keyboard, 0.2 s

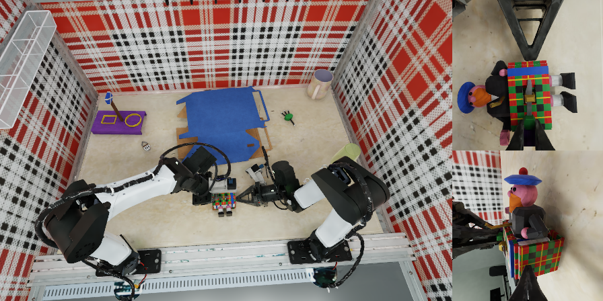R 46 823 296, -93 36 -5, 35 93 8, 0. L -40 794 295, 43 90 2, 2 1 -100, 13. Camera 874, 0 86 52, 100 0 0

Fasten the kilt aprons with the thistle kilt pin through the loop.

L> d5 r1 x13
